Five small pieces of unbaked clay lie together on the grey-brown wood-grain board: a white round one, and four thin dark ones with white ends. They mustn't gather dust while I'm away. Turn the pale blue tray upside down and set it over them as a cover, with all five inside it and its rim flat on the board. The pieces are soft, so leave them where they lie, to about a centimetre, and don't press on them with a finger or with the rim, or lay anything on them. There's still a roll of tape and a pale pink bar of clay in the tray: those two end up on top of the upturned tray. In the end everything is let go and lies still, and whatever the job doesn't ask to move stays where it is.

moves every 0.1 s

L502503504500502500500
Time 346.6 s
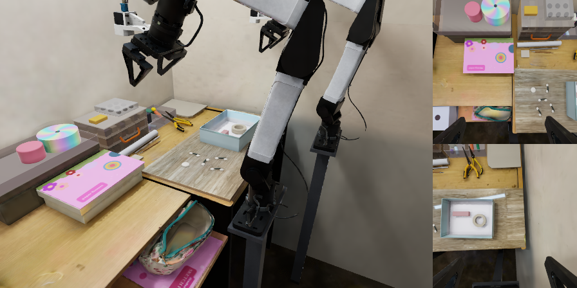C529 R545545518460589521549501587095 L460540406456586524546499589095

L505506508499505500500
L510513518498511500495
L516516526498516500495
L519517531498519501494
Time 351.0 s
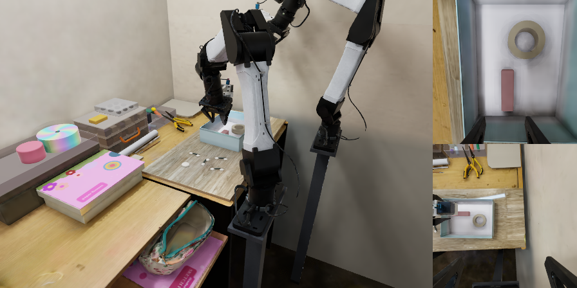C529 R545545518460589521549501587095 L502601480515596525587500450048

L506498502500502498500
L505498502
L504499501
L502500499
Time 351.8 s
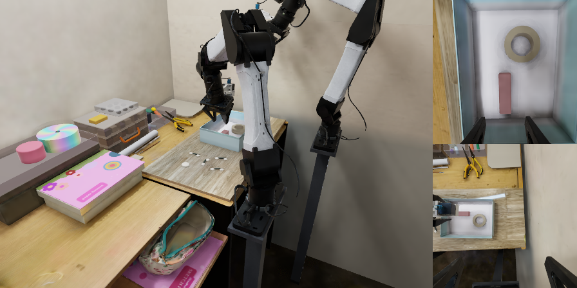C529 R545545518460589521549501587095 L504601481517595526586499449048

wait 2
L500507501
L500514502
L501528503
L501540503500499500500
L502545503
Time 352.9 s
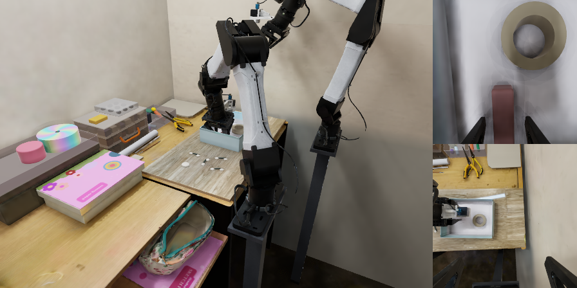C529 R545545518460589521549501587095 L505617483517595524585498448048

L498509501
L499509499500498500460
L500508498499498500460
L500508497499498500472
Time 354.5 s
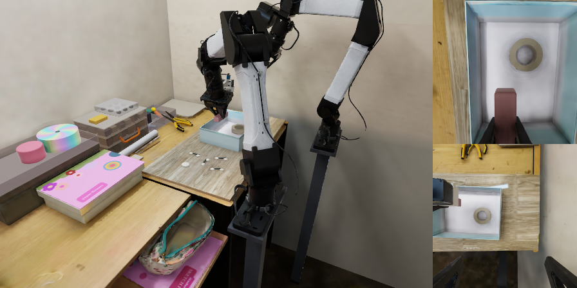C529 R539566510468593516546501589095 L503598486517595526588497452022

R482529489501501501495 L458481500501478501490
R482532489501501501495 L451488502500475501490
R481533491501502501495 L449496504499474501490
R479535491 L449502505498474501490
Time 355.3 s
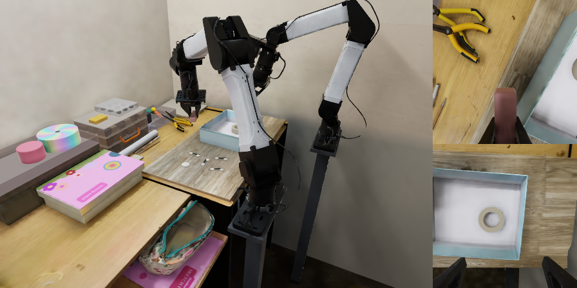C529 R531591500474596513544500590089 L478600488505596528600496497022

R478531490500502501500 L458524508501474504490
R480525492 L460521508502475504490
R484519495501502501500 L464516507502479504490
R488512497 L467510507503482505490
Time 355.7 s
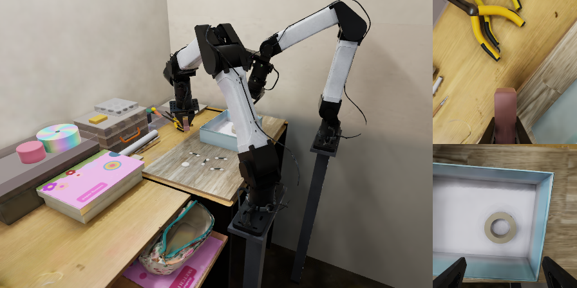C529 R527600497474596512544500590089 L470609488500596527598495517022

R492507499 L470506507503484505490
R495505500 L474504506503486505490
R497504500 L476503505503488504490
R498504499 L478503504502490504490
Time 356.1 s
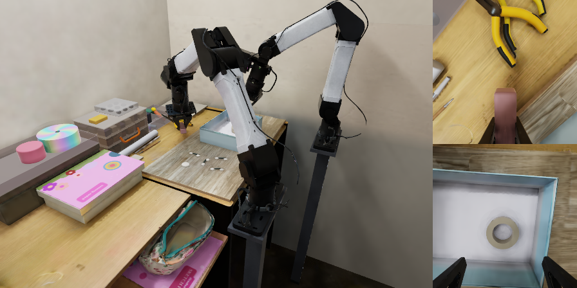C529 R525600497473595513545500589089 L466612490496596527596496527022

R499505499 L478502504502491504490
R500505499 L481500503502492504490
R500505499 L482500502502493504490
R500504499 L481500502501492504490
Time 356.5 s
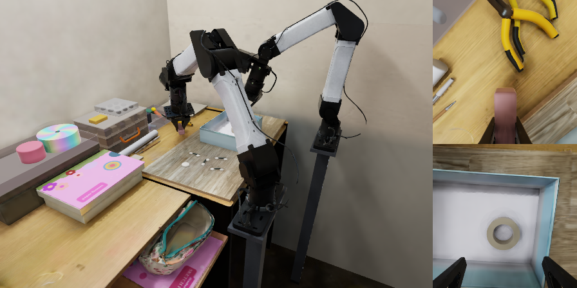C529 R525601496473595513545500589089 L464614490495596528595496532022

R500503499 L482501502501493504490
R500503500 L483500501501494504490
R500503500 L485498500501495504490
R500503500 L486496500501496504490
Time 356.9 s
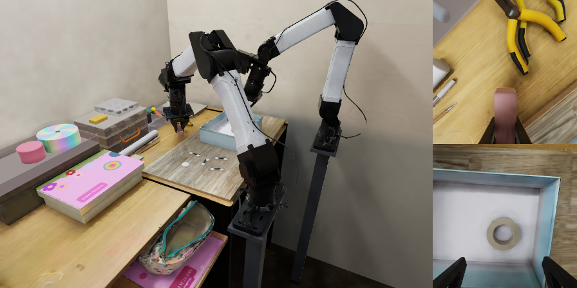C529 R525601496474596513545500589089 L463615491494596527594496535022

L486497500501496504490
L486496500501497504490
L488497501501497504490
L492497501501498503490
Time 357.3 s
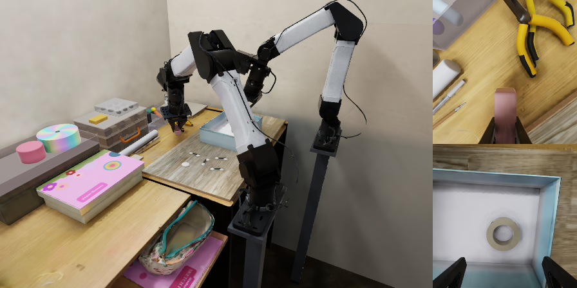C529 R525602496474596514546500589089 L460614490490596528593499537022

L497499501
hold
hold
hold
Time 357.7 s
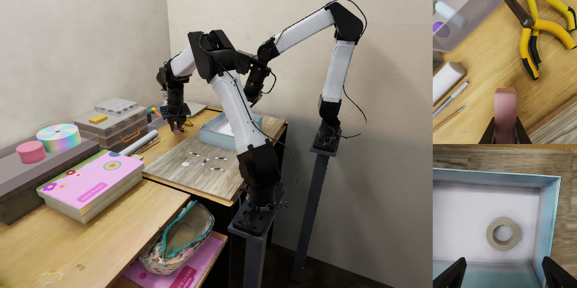C529 R525602496474596514546500589089 L460614491489595528593499538022

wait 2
R499506500 L501506500
R498513500 L501513499
R495526501 L501521499
R491535501 L503530497
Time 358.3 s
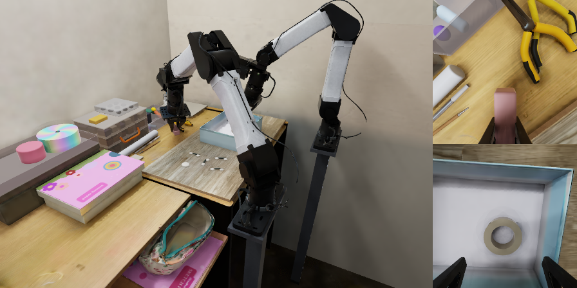C529 R525608496476596513545499589089 L459616492488595530593500538022

R489536502 L503529496
R487532503500500503500 L503522497
R486519504501500505500 L502512498
R486511504501500505500 L501508499
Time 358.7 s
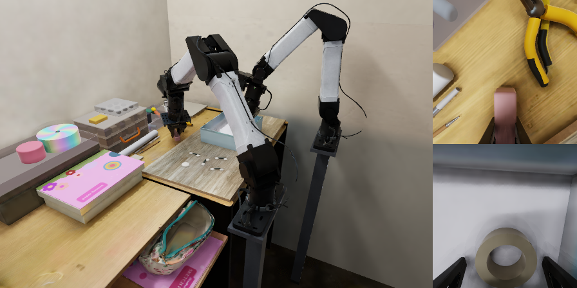C529 R524619496477597513545499589089 L459621491489595529593500538022

R490504503501500504500 L502508497499500499526
R493502502501501503500 L503509496498500499526
R496503502500501502460 L504509496498500499522
R497503501500500501460 L504509495
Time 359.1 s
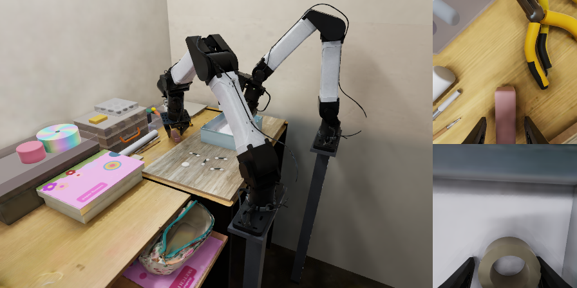C529 R522619497474596513545500589065 L459621492488595530593500538046

R499503501500500500460 L505501494
R500503501500500500460 L505492492498501498500
R500497501500500500460 L509477489498499498500
R500491501500500500460 L512463488498498499500
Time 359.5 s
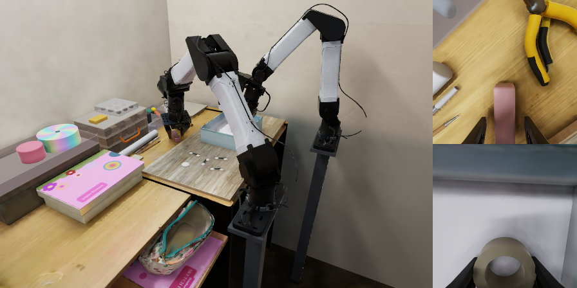C529 R521619497474596513546500589059 L460621490490596528592499538046

R500485501 L514449488500497500500
R500462501 L523434485502492501500
R500440501 L533428481502488502500
R496428504 L541442478501486501500
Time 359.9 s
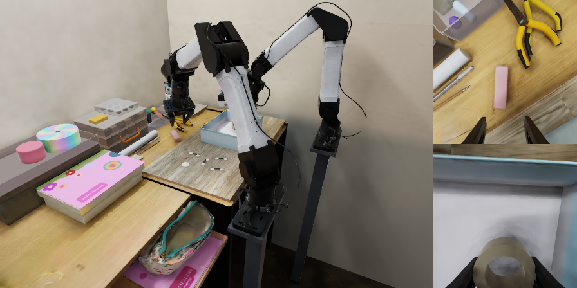C529 R521611497475596513546500589059 L465604487486595529589500545046

R495429505 L541458477500485500500
R502448504 L532476477499486499500
R501468510499500496490 L531489474498484500500
R495478519499500496490 L534492472499482501500
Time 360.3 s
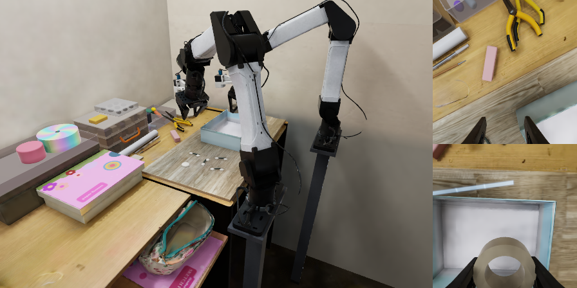C529 R517596499472595514546500589059 L477598481483595526583500556046

R484485529 L539491472501481502500
R477493532 L538486475504480503500
R475497532499497499490 L534487478505479504500
R473496531499497500490 L532490478505478504500
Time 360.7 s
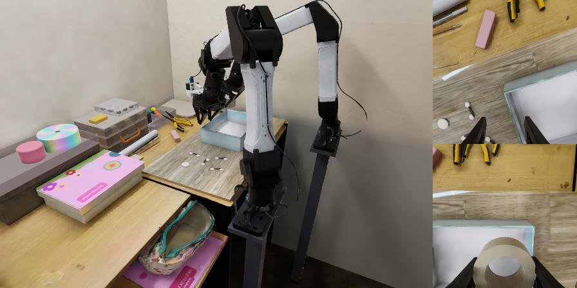C529 R510596510475596515548498588059 L491597473478595522573501569046

R471494532499496501490 L530499478504478504495
R470493532499496501490 L528507478504477504495
R472498531499497501490 L520508481504480504500
R474503529499497500490 L514506486504483504500
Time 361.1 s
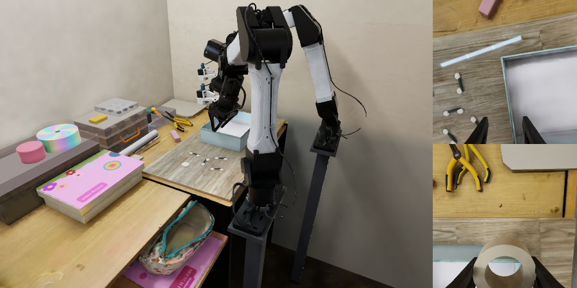C529 R500597521474595516548498588059 L501602467473595518560502580042

R478512526498497500490 L504498492504488504500
R479518524498497500490 L499493496504492504500
R480521523498497500490 L497491497504495503500
R479519522499497502490 L497491496503497503500
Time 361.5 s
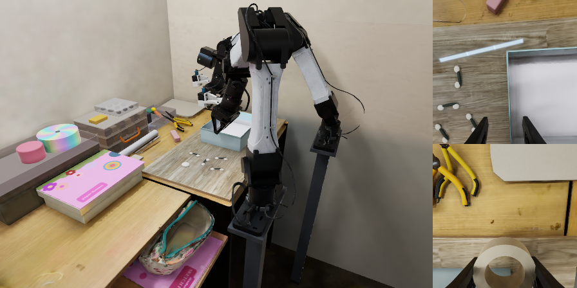C529 R494606529478597514547498588059 L502603466471594518553500585042

R480512518500497503490 L498492496502499503500
R482506516500498504490 L498492496
R483502514500498504490 L499493496
R484501514500498504490 L500496497
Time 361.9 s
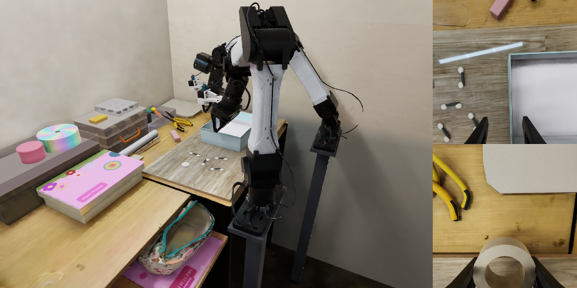C529 R491611533478596514547498588059 L502601466468593520552500585042

R487502512500498504490 L501499497
R489501511500498503490 L501501498
R490499509500498503490 L501502498
R489498509500498503490 L500501498
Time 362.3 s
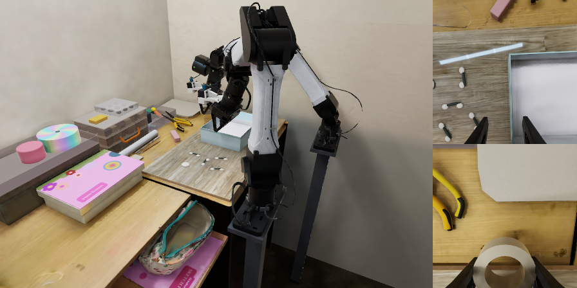C529 R489614535477596514547498588059 L502601466468593520552500585042

R490498509500498503490 L500502498
R490499509500499503490 L500501499
R492499508500499503490
R493497507499499503490
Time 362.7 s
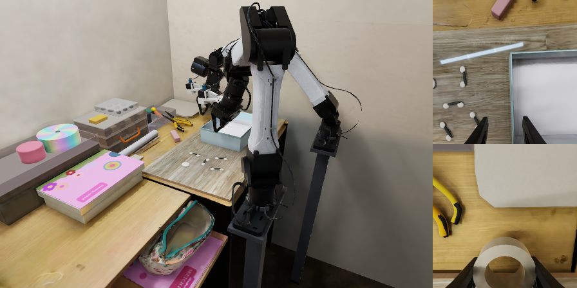C529 R488616536477596514547498588059 L502601465468593519552501585042

R494495506500499503490
R494493505500499503490
R494493504500498503490
R494493504500498503490
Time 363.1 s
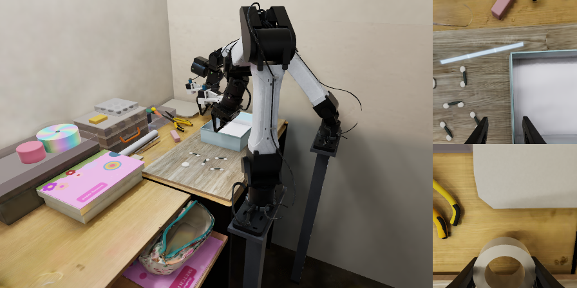C529 R487616536477596514547498588059 L502601465468593519552501585042

R494494504500498503490
R495494504
R497497503
hold
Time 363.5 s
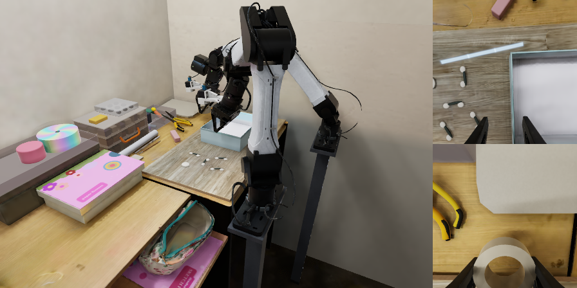C529 R486614538474596514546499589059 L502601465468593519552501585042

hold
hold
hold
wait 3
R500505500 L502507502500499499500
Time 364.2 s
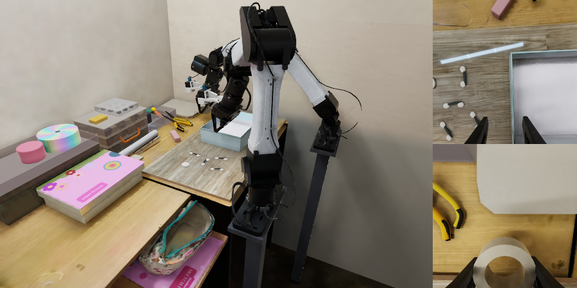C529 R486614538474596513545500589059 L502601465468593519552501585042

R500512500 L503513503
R500520499 L504525506500497500500
R503527498 L505534508500496500500
R505525497 L504534506500497500500
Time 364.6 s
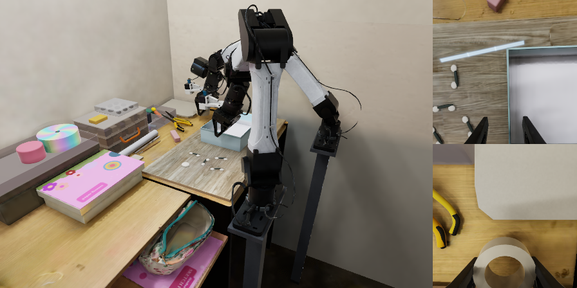C529 R485618538473595514545500589059 L503608467468593517551502586042

R505520497 L500527504501497500500
R504512498 L498514504503498501500
R504508498 L498507504503498501500
R505508497499501498526 L498506502
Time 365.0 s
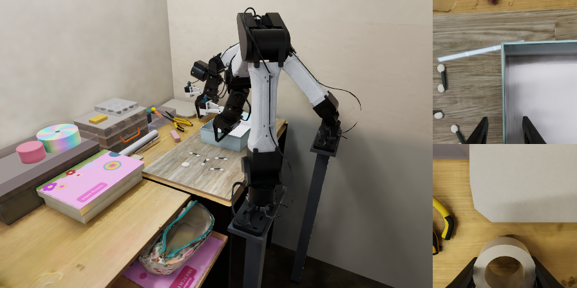C529 R484621538472595514545500589060 L503612468468593518551501586042

R506509497499501498526 L498507500
R506509496498500498523 L498508498500498501460
R506509496 L499508497500498501460
R508500495498501497500 L499508497500498501480
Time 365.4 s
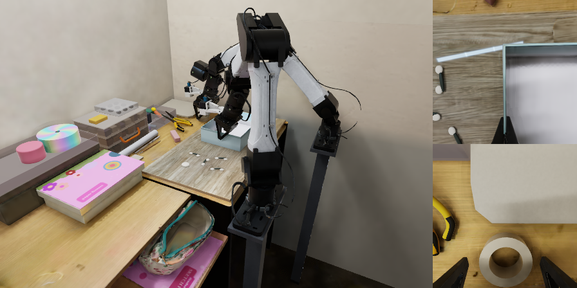C529 R484621538472595514545500589084 L503612468468593518550500586002

R510491495499501497500 L499507497
R513477493500498498500 L499507497
R515463492502496499500 L499507497
R515456492504495501500 L499507497
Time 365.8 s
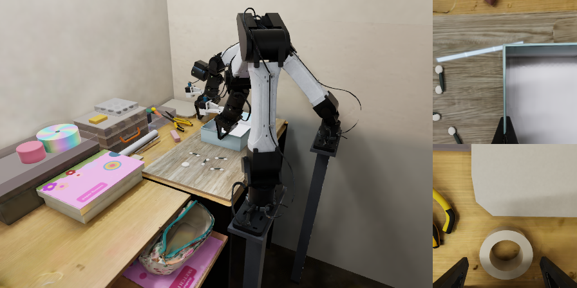C529 R486619537474596513543500590084 L503612468468593519550500586002

R518446491508490504500 L498501494
R520443489512486506500 L496495492
R517457492510488505500 L496495492
R514457494513486507500 L494482488499500500498
